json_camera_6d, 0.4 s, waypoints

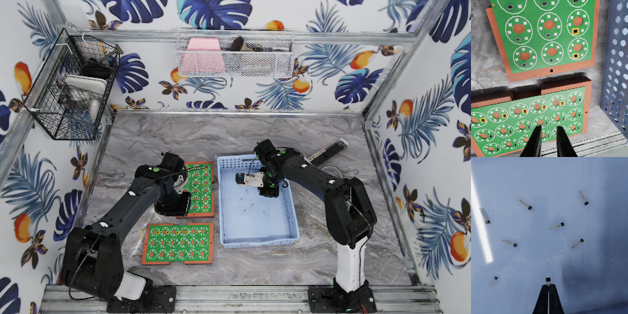R 100 121 1032, -18 46 87, 8 -87 48, 3. L -171 180 920, 19 54 82, 98 -4 -20, 15. Camera 981, 2 -55 -84
{"right": {"position": [0.100, 0.121, 1.032], "rotation": [-0.981, -0.154, -0.116, 0.080, -0.873, 0.480], "gripper": 0.003}, "left": {"position": [-0.171, 0.180, 0.920], "rotation": [0.075, -0.842, 0.534, 0.979, -0.041, -0.201], "gripper": 0.015}}

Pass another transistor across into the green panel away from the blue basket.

{"right": {"position": [0.056, 0.089, 0.997], "rotation": [-0.894, -0.283, -0.348, 0.162, -0.927, 0.338], "gripper": 0.000}, "left": {"position": [-0.124, 0.121, 0.913], "rotation": [0.228, -0.869, 0.439, 0.845, -0.048, -0.533], "gripper": 0.016}}
